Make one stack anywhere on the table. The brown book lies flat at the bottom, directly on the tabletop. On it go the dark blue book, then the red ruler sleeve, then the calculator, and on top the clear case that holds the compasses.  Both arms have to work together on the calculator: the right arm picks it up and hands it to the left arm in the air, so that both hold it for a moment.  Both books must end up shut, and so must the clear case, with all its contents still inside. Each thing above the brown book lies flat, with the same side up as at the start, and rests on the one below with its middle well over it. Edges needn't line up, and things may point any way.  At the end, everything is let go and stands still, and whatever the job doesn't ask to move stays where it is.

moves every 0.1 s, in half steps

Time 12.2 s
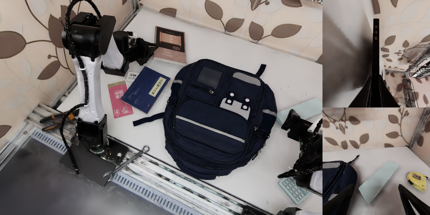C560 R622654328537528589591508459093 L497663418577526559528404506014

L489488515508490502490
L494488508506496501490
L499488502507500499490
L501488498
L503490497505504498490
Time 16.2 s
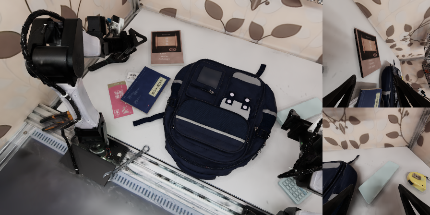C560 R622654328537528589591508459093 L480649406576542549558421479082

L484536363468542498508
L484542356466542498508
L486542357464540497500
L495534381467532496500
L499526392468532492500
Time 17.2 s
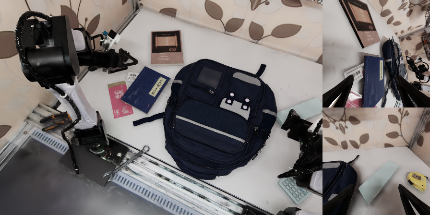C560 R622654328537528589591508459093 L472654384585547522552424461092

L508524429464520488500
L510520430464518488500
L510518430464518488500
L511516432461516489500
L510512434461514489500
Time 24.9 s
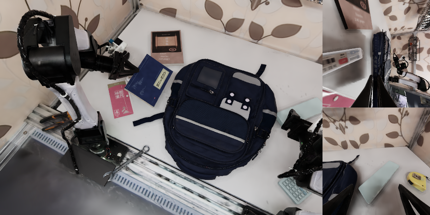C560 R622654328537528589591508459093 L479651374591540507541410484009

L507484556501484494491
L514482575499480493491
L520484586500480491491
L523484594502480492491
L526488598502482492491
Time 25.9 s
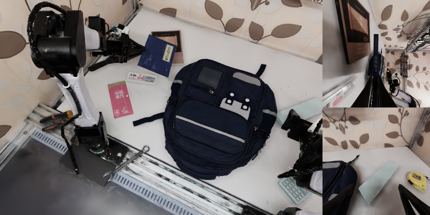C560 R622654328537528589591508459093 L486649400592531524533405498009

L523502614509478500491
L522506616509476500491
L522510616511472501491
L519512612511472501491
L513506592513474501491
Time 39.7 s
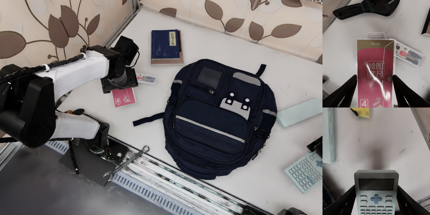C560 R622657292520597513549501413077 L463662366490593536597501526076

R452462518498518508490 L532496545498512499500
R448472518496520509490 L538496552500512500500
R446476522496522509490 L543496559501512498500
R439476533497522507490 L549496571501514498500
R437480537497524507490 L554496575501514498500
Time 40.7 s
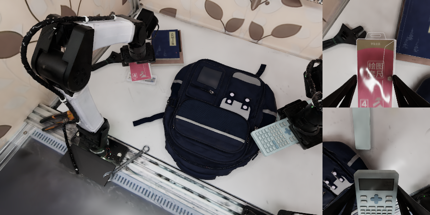C560 R597645312516598514536507407077 L479658393493593537598501518076

R441494541494522504490 L552508570498514499500
R441496541495522502490 L549510566497512501500
R441496541495520502490 L550512564497512501500
R442498540495520502490 L547516561495512502500
R442498540495520502490 L547520561495514502500
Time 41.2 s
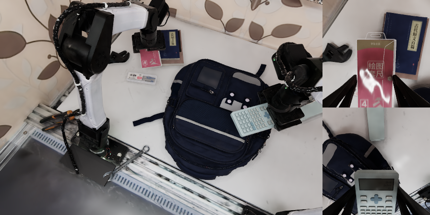C560 R583642323514598514528509404077 L489657408495592539599499514076

R442502540496520500490 L545522560494514504500
R441504539496520500490 L546524558494514504500
R441504537494520499490 L546528558492514503500
R443504538493520501490 L545532556492514503500
R443506538493520501490 L543542555492516503500
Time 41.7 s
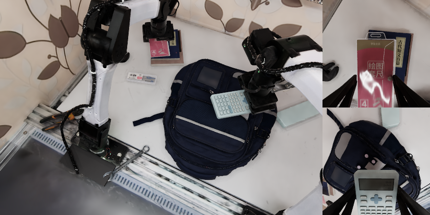C560 R569640335513598514520512403077 L499659423497592540600499509076

R444506536493520501490 L540548551492516503500
R464510516492516498490 L526542530492514503500
R467512514492516498490 L518544515492512503500
R472512509490514498490 L510544502494508504500
R468512516492514498490 L512542508495508502500
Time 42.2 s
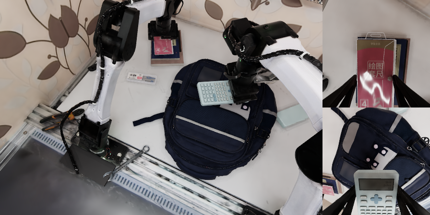C560 R559638343512598515511513402077 L503664429498592538600500505076

R478516505492510498490 L510538507495506502500
R483518499490510498490 L510530507497506501500
R488516497490510498490 L507522503497506501500
R484514501492510498490 L506518501497506501500
R485516500492510498490 L506518501497506501500
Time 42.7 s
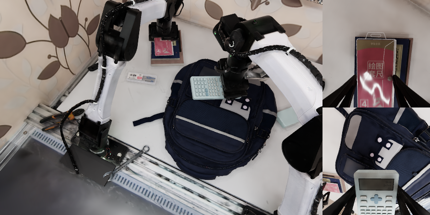C560 R555638345512598515506514401077 L503666430498593537600501505076

R488518497492508498490 L506518501497506501500
R488518497492508498490 L504518500
R488518497492508498490 L504514500
R487516499492508498490 L505506502
R493518497492504498490 L505500504
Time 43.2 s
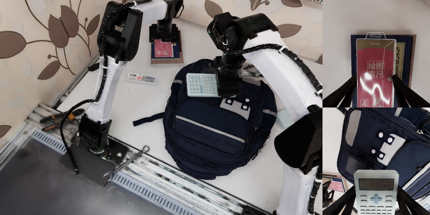C560 R551638347511598515502515401077 L504668430498593536600501502076

R499518493490504498490 L503498503
R503520488490502498490
R504518491490502498490
R504520491490500498490
R504518491490500498490
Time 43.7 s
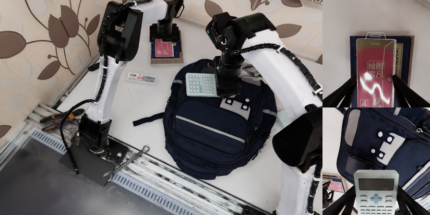C560 R551639347512598514501514401077 L504668430498593536600501502076

R502518492492500498490
R502512495
R502504496
R502504496
R502502496
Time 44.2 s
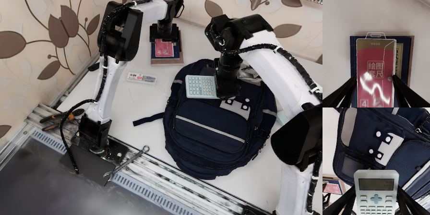C560 R551640346512599511501511401077 L504668430498593536600501502076

R502502496
hold
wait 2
L500500500500500500518
L498500499500500500518
L500500500500500500512
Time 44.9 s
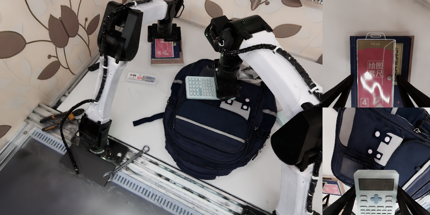C560 R551641346512599510501510401077 L504668430498593536600501502092

hold
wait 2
L498468499
L498436499
L502424492506514496500
L502426481510530493500
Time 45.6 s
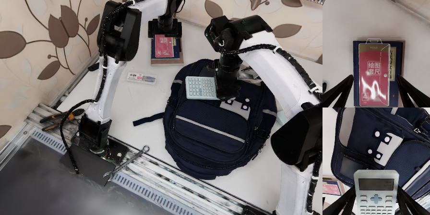C560 R551641346512599510501510401077 L505663431500593538600500499092

L500436456510542493500
L509426451516550490500
L515418448522552486500
L519418443525552483500
L524424438525550485500
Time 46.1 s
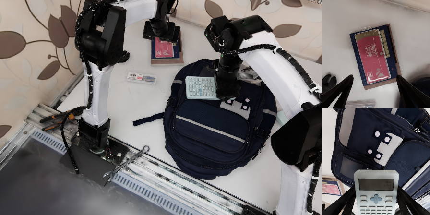C560 R551641346512599510501510401077 L504654418514591540596496473092

L526430437525548485500
L528436434522544486500
L528440429520542485500
L526442428519540487500
L525444426519540487500
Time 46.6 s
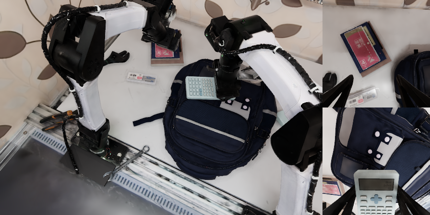C560 R551641346512599510501510401077 L506646403529586542587494450092

L524446423519538487500
L523450420517538486500
L522452422517536486500
L522454422517536486500
L523458420517536488500
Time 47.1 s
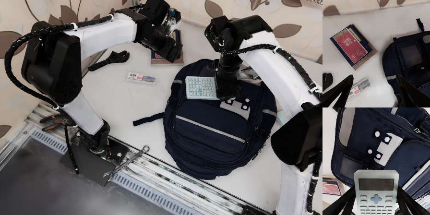C560 R551641346512599510501510401077 L509640387543581540574494433092

L522460418517536488500
L522462418517538488500
L520464417515538487500
L522466418515538487500
L524468414515538487500
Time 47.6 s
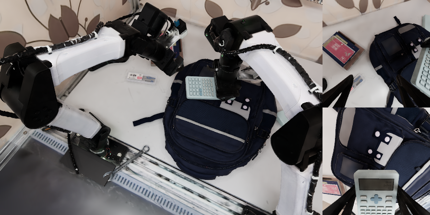C560 R551641346512599510501510401077 L512634370555576536558497418092

L523470411515540487500
L523472411515542487500
L516478441511530490500
L516484446511530490500
L514488449511530490500
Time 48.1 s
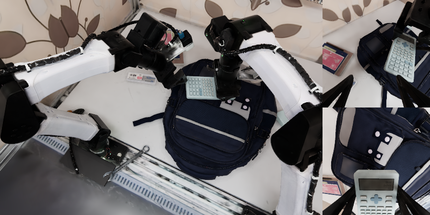C560 R551641346512599510501510401077 L515631357565571528540500408092

L514488445511532490500
L514482460511526490500
L517482468512526488500
L516488470511526490500
L517488468509528489500
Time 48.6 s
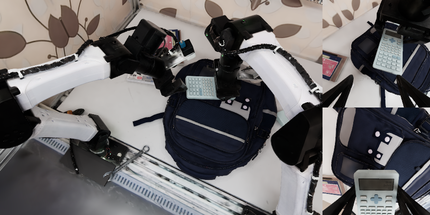C560 R551641346512599510501510401077 L516631350569569521527503404092

L516484470510526487500
L516484474510524487500
L518486475511528485500
L519488478513532486500
L521490479514536484500
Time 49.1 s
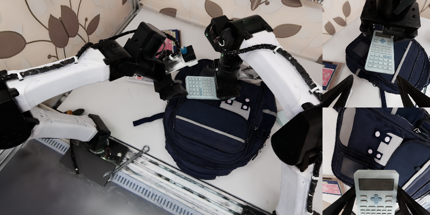C560 R551641346512599510501510401077 L518631346573566515515506401092

L519490482511530485500
L514490489508522488500
L510492493506514492500
L508492497504508491500
L507492499503506493500
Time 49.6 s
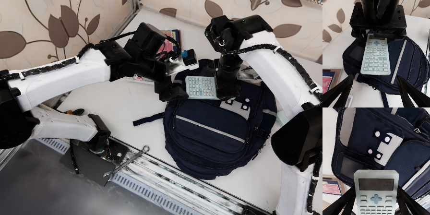C560 R551641346512599510501510401077 L520630344577564509504509401092

L507494499503506493500
L504494500502504495500
hold
hold
hold
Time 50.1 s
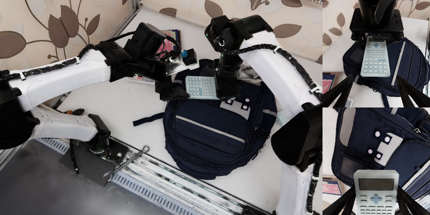C560 R551641346512599510501510401077 L521630344579561508502510401092

hold
hold
L508506502501500498500
L519512502
L528516502502502496500
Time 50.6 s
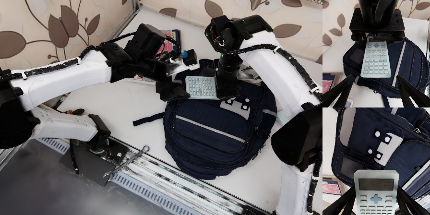C560 R551641346512599510501510401077 L521631345579560508502511401092

L534516502
L537518501
L538516504
L532516506
L523510508501494498500
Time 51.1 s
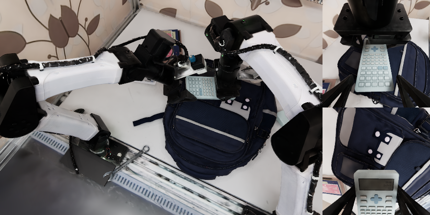C560 R551641346512599510501510401077 L527634344580560506499511401092

L518508508501494498500
L518508508501494498500
L519514506
L519516506499494502500
L519514506499494502500
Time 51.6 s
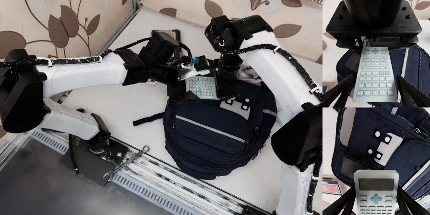C560 R551641346512599510501510401077 L530636345581559506499511401092

L517510506499494502500
L513506506501494503500
L509502504502494501500
L506500505502494501500
L505500504500494500500
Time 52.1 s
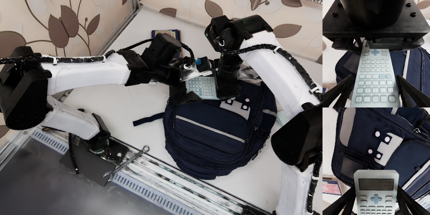C560 R551641346512599510501510401077 L532637345581559506499512401092

L503502503499494502500
L503504503499494502500
L503504503
L501502503
hold
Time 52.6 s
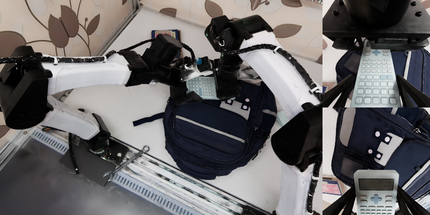C560 R551641346512599510501510401077 L532637346580559508502512401092

hold
hold
hold
L501500498500502500471
L500500500500502500471
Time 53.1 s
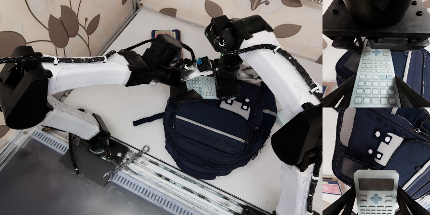C560 R551641346512599511500511401077 L532637346580559508502511401079

L500498500500500500484
L502498501500500500487
L502498501500500500487
L502498501500500500487
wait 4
R501500498498500499517
R501502498498500499517
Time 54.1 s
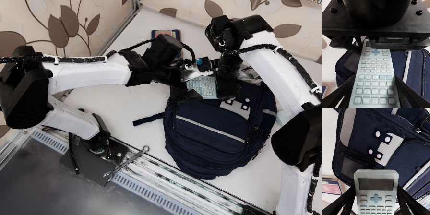C560 R551641346512599511500511401086 L532638346580560508502511401078

R500500500498500499513
L500492500
L500490500
R498502504 L500490500
R519486491501498498500 L500490500
